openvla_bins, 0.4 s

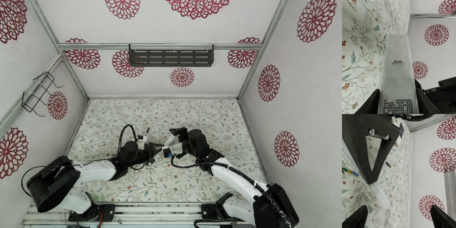R 9 123 805, -65 -20 73, -8 -94 -33, 90. L -51 185 830, 83 -16 54, 27 -74 -62, 49. Camera 887, 0 -64 -77

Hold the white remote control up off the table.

135 103 135 82 160 128 249 139 137 134 154 86 156 16
